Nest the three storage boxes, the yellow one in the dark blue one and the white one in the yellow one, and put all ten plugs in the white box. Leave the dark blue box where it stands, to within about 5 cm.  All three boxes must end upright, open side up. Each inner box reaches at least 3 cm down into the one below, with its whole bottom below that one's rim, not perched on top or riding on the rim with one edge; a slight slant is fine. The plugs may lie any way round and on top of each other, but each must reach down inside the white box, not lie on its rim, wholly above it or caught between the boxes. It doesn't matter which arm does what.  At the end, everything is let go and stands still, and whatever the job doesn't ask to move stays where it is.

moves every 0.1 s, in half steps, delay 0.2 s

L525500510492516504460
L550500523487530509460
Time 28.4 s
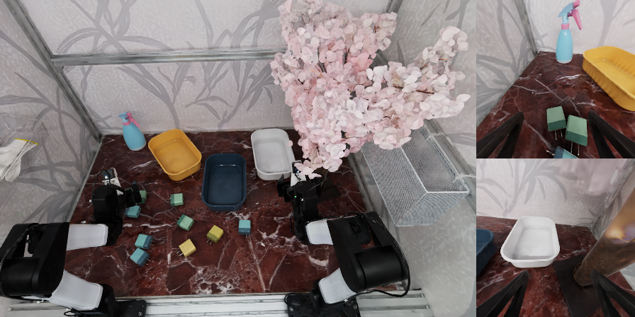C551 R548685383508528596598480498093 L391693376471540587595505530092

L580498537477548513462
L603492550471562518483
L613498551465572522491
L617512545461574524500
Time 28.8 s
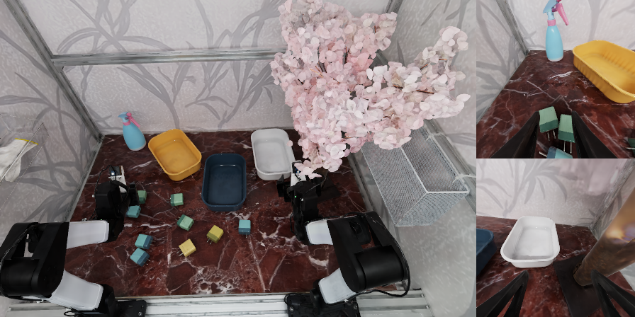C551 R548685383508528596598480498093 L398692380481545588598510516041

L618528535455576525500
L618532529453578525500
L618528527453578525500
L616526523455578525500
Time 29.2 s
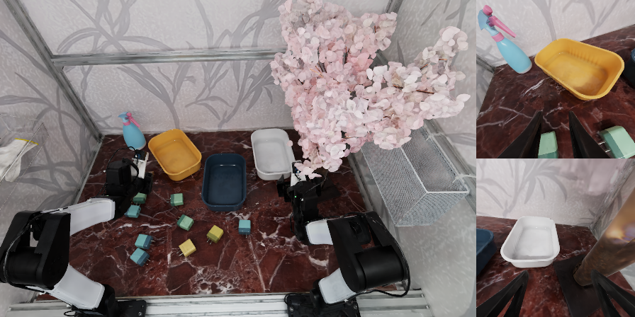C551 R548685383508528596598480498093 L415690390507556582596519479037

L613528517455578525500
L609530509455576525500
L586536499459564521500
L569540488465552516500
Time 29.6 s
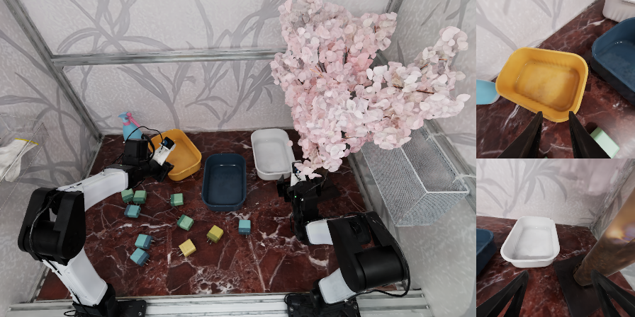C551 R548685383508528596598480498093 L433690400527571565579522443037

L538538474473534512500
L518530471480520507500
L506518476486512503500
L505508486492508501500
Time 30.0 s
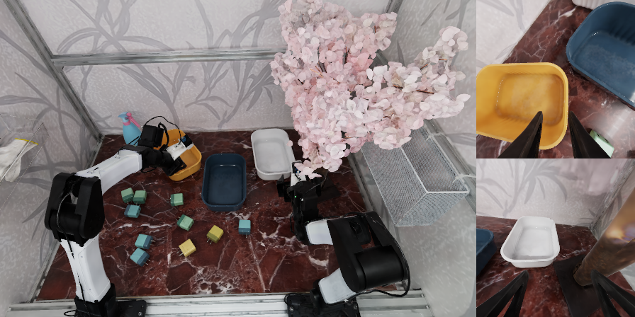C551 R548685383508528596598480498093 L443693402535581548562519424037

L505504492494506500500
L506502494496504500500
L506502498
L504502500
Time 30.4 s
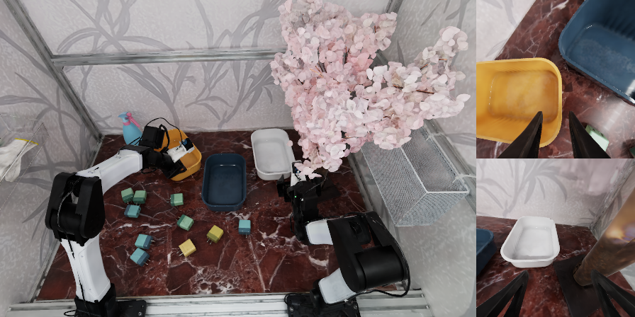C551 R548685383508528596598480498093 L443695400535583544560517422037

L504502500
hold
hold
hold
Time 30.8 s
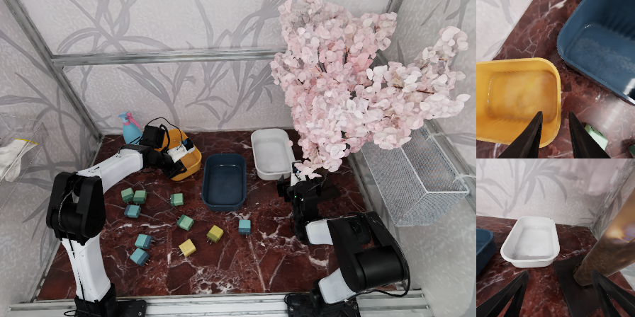C551 R548685383508528596598480498093 L443695400535583543559516421037

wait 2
L510522507
L521548515500502498500
L527568522
L526574526
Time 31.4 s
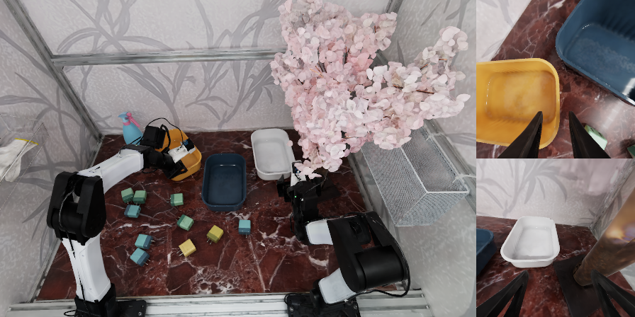C551 R548685383508528596598480498093 L444696400536583542558516420037

L515542523
L507510522508498498500
L503488518510496497500
L501486514508496498500
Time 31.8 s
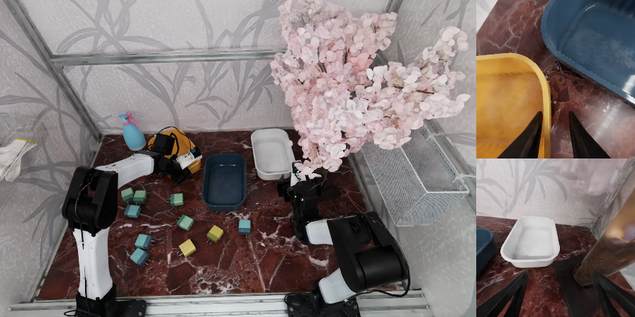C551 R548685383508528596598480498093 L448708401536585539556513418037

L499488510506496498491
L499490508504496498491
L498490506504496498484
L498492504502496500488
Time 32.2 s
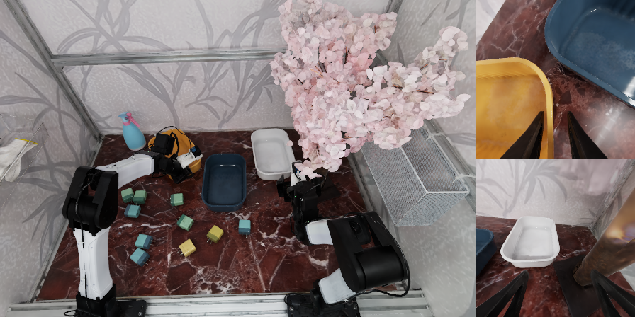C551 R548685383508528596598480498093 L448708402537584541557515419031

L496492502502498500486
L496494500502498500492
L496494500502498500494
L496496498
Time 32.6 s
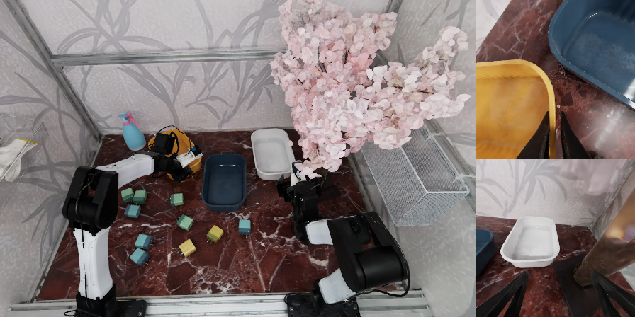C551 R548685383508528596598480498093 L448707403537583542558515420011

L498496496
L498496494
L498496496
L498496496
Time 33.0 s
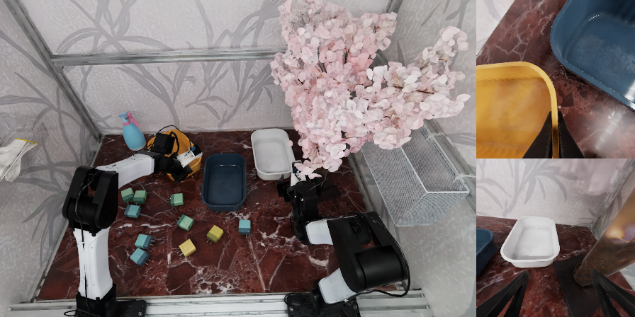C551 R548685383508528596598480498093 L448707403537582543558516420005

L498496498500500502495
L498496498500500502495
hold
hold
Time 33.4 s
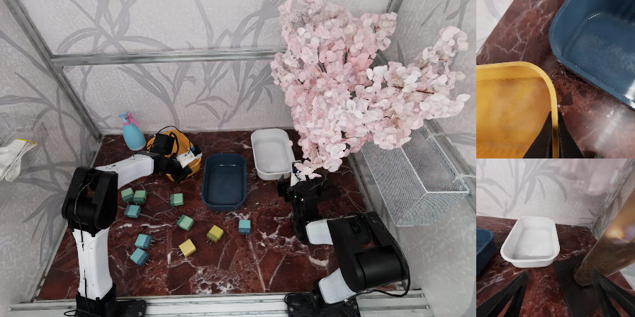C551 R548685383508528596598480498093 L448707403537583543558515420005

hold
hold
hold
hold
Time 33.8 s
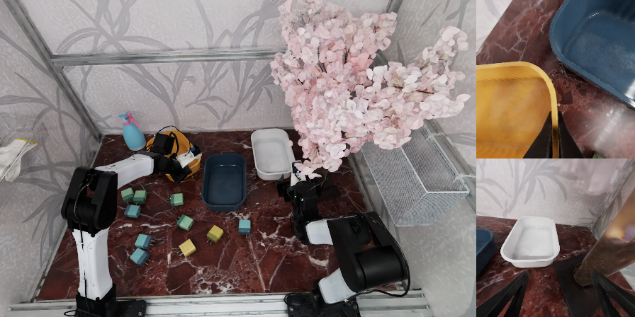C551 R548685383508528596598480498093 L448707402536583542558515420005

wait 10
L500472502
L500446502
L502406502506512500496
L502374504512520499496
L510358495514528499496
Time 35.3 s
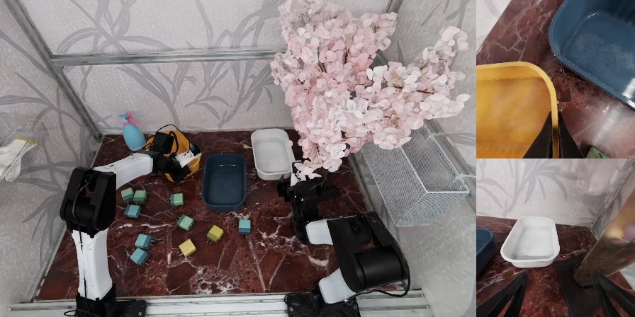C551 R548685383508528596598480498093 L447704402536584541558515420005

L517362481514532499496
L529386456510534499496
L542408435506536500496
L563442412506536500497
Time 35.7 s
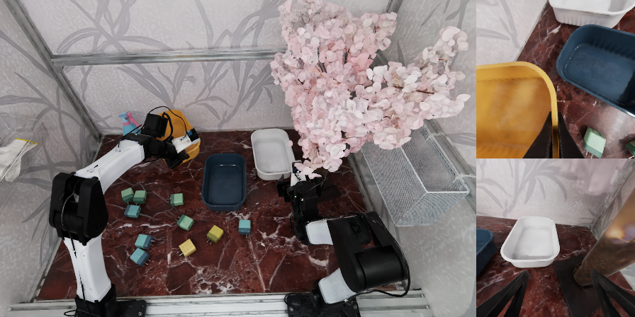C551 R548685383508528596598480498093 L449681403541579546549523416005

L586462400508538499496
L597496392506540502496
L596522398502538502496
L589544410502536504497
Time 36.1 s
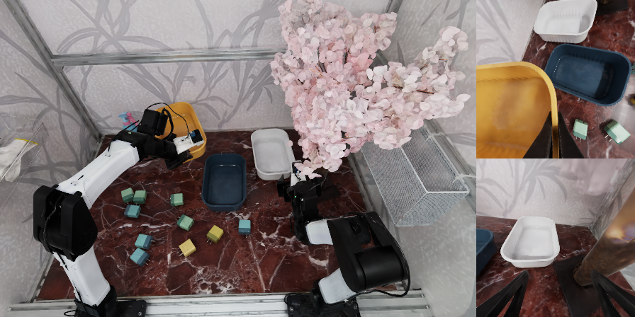C551 R548685383508528596598480498093 L458669389547578542534528410005

L583554417504534504496
L581556423506532504496
L580554427510530503496
L561550456512526501497
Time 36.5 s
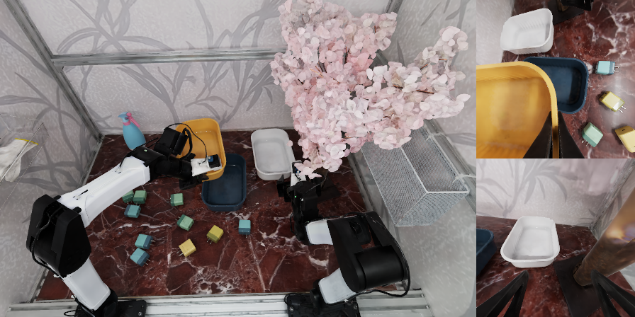C551 R548685383508528596598480498093 L472676371551580530515526405005

L543552479512520499497
L524534502510512497497
L513522515508506498496
L511514515506504498497
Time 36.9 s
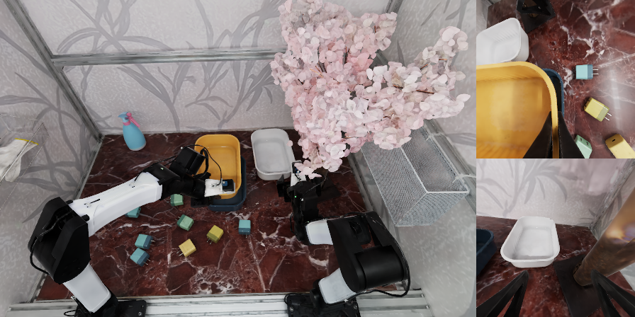C551 R548685383508528596598480498093 L481684360554581524500528404005

L509516511
L507518510
L506520508
L504520506
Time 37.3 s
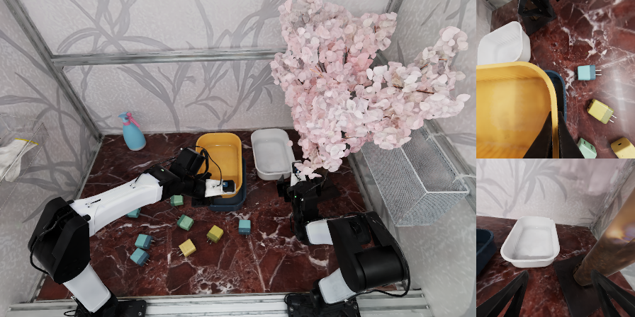C551 R548685383508528596598480498093 L482684361555580526499531405005

L502522504
L500518500
L500510500
hold
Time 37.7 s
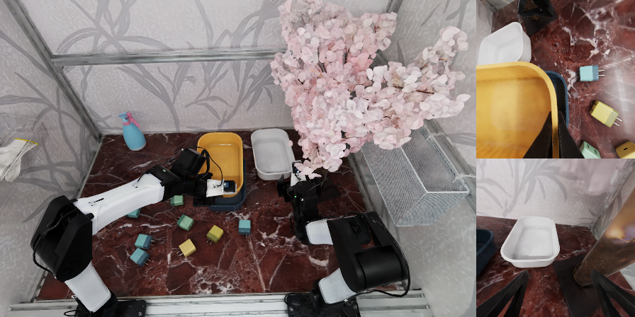C551 R548685383508528596598480498093 L482685362555579526499532405005

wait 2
L504512502498502500496
L508526503498504500496
L508538503
L506540502
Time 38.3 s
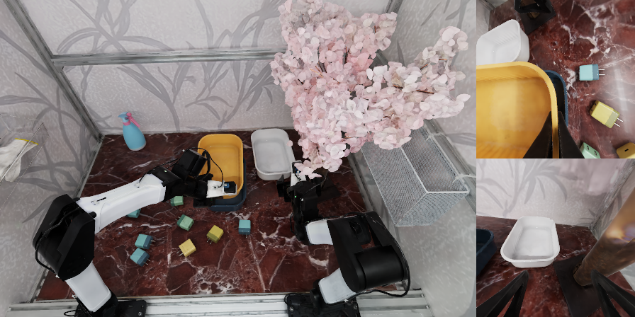C551 R548685383508528596598480498093 L483687362555580525498531405005

L502532494
L503524488
L501522478
L500516468494500500496
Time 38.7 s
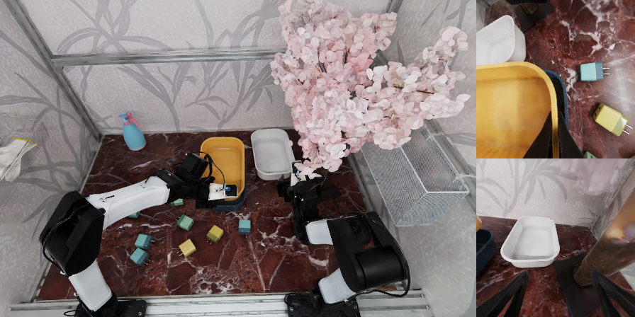C551 R548685383508528596598480498093 L483692363555579525497532405005

L500506470492498501496
L504492474492498499496
L507484480490498497496
L505482478488498497496
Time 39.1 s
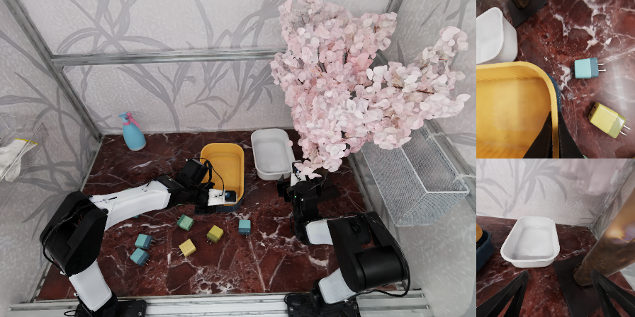C551 R548685383508528596598480498093 L482696360555581523496530405005

L507480480484498497496
L507478484484498499496
L509478487484498499497
L507482492484498499496
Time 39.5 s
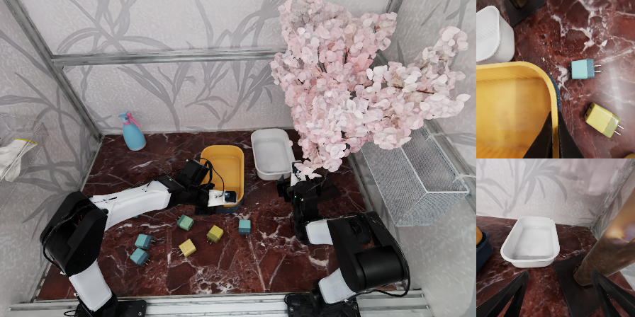C551 R548685383508528596598480498093 L483696358555581520496526404005

L508494494482498499496
L506502494480500499496
L508510498482500499497
L506514502486500499496
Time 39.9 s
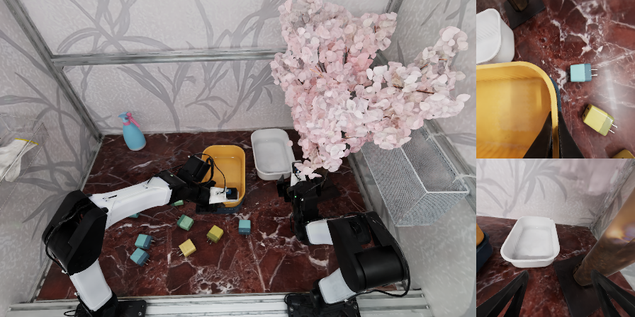C551 R548685383508528596598480498093 L484695358555582517496522403005

L506516504490498499497
L506514504492498499496
L506502506
L506498506
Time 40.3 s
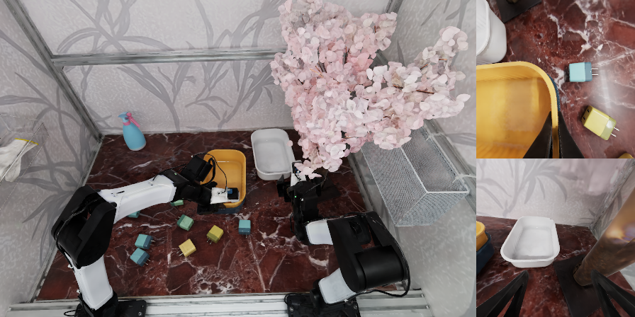C551 R548685383508528596598480498093 L484698359554583512496517401005

L506498504
L504498504
L504498504
L504498502
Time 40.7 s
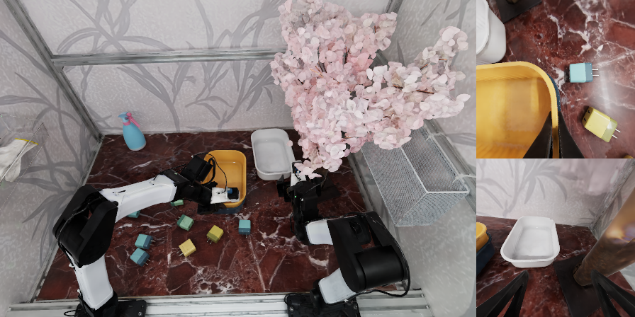C551 R548685383508528596598480498093 L484699359555583511496516401005

L502498502
hold
hold
hold
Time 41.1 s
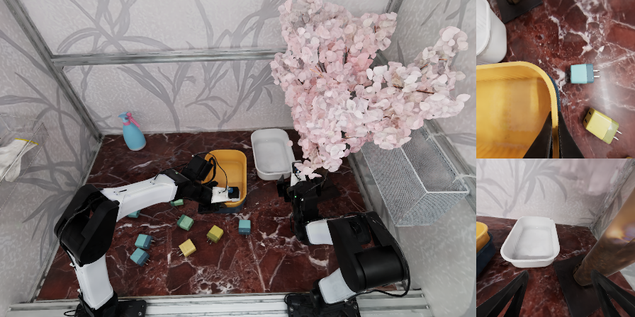C551 R548685383508528596598480498093 L485699360555582511496516401005

hold
hold
hold
R493504482496494504500 L500498498500500500531
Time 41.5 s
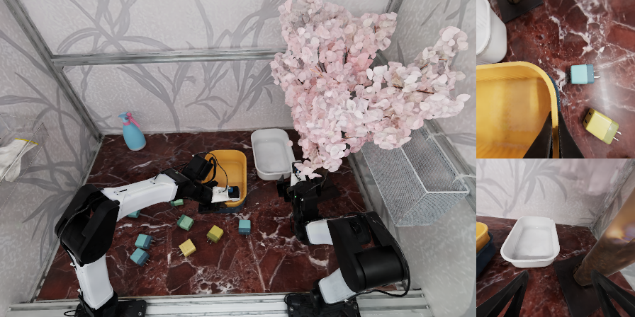C551 R548685383508528596598480498093 L485699360555583511497515401005

R484508465492488506500 L500498498500500500531
R472514434487476513500 L498490498500500500521
R461518414483468517500 L496484496
R452526403477462519500 L496478496
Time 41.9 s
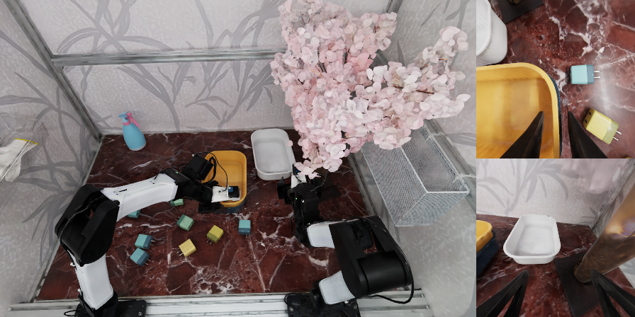C551 R548686380505529595598481501093 L485698360556582511497515401034

R446536401473460520500 L494474494
R453542415473464516500 L492470493
R459548424473470514500 L492466493
R471546450476480507500 L490456493
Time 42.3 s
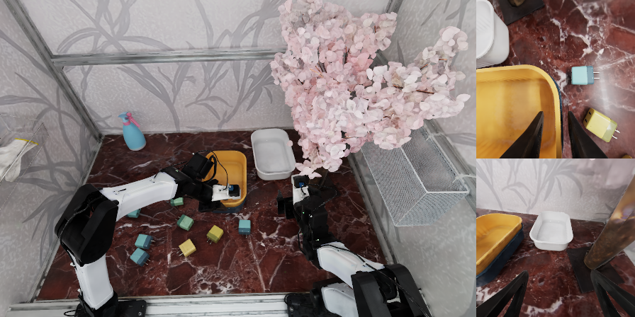C551 R542685367487533594598490517093 L485697360555583511497515401034

R480536467480488505500 L492448493504500500500
R487526483486492503500 L490424493510500497500
R489516489492494502500 L490404495516500497500
R492508493496496502500 L508402507520498497500
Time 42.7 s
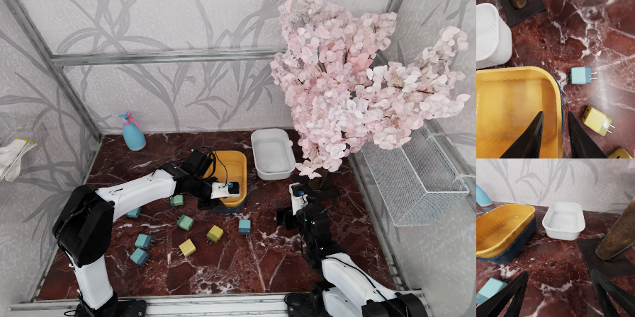C551 R539689360478540589596496526093 L485693360555583511497515401034

R494506494 L527410522522498497500
R494504494 L559450542524496498500
R496504496 L583488553522494499500
R498502498 L596532562520492501500
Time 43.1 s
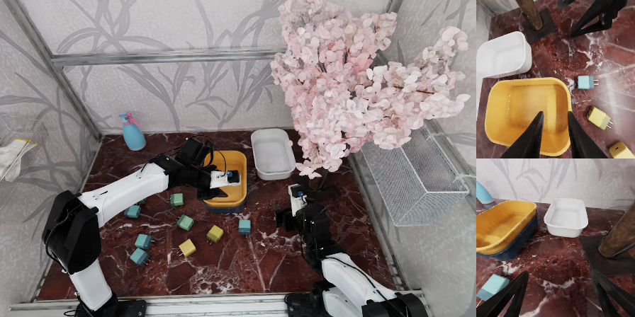C551 R538690359476542588596497528093 L488677364559578520499526403034

L597556570520490501500
L591550572524490498500
L591532574528490496500
L593520574532490492500
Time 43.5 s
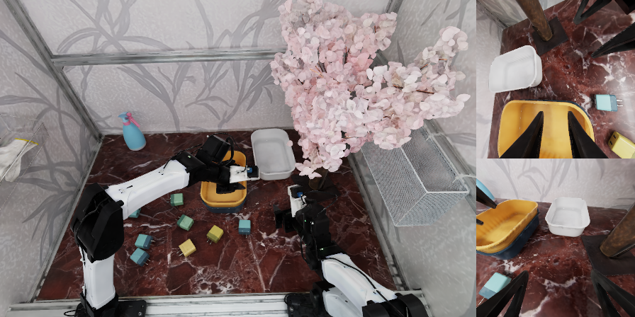C551 R538691359475542587596498528093 L503681372559576527500534406034

L595518574532490492500
L593526572530490492500
L593530570530490494500
L576538559526490494500
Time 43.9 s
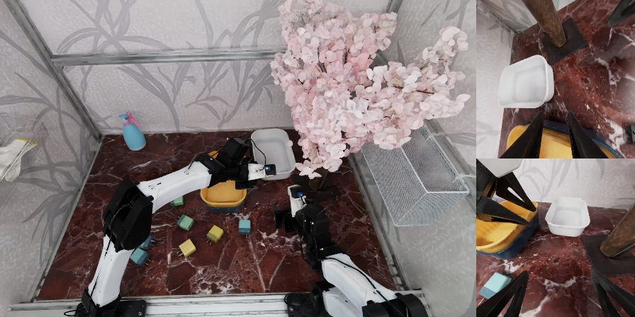C551 R538691359475542587596498528093 L517686383561570537503545411034

L561542548522492497500
L534530530516494497500
L517514519512494499500
L509500511510496499500
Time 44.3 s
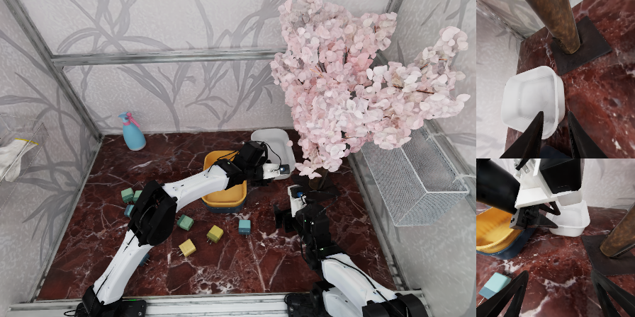C551 R538691359475542587596498528093 L529693391561565545506554416034

L508494507508496499500
L508496505508498499500
L508500503506498500500
L506504502
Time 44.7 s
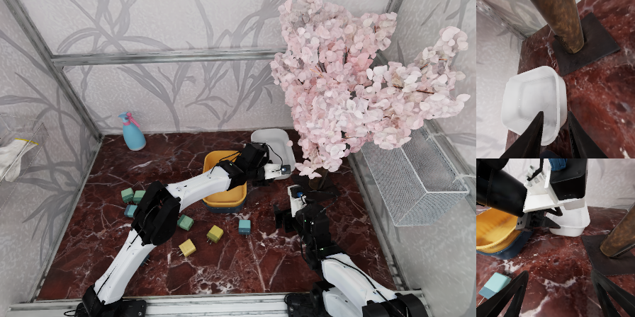C551 R538691359475542587596498528093 L529694392561563547507555417034

L504506500
L502508500
L500508500
L498508500
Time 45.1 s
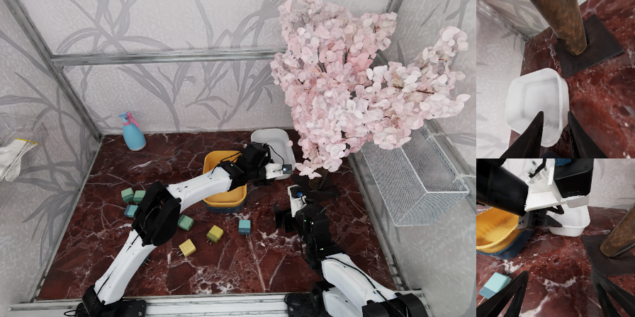C551 R538691359475542587596498528093 L530693392561562549508557418034

L498504500
hold
hold
L508514503
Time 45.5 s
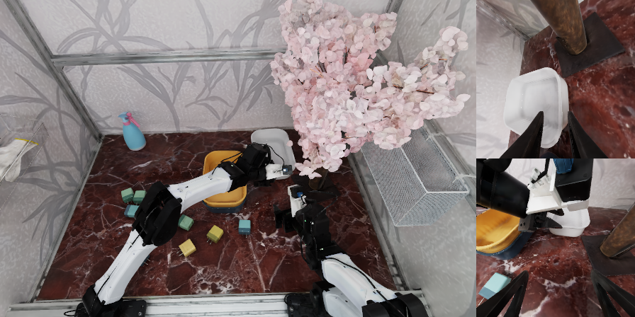C551 R538691359475542587596498528093 L530694392561562549508557418034

L518528507
L529548516
L535560518
L533554518
L527544514
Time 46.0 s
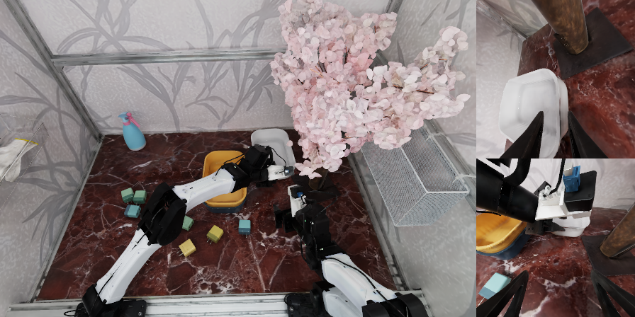C551 R538691359475542587596498528093 L533699394561562549508557418034

L514520507
L504504502
L498496496
L498494496
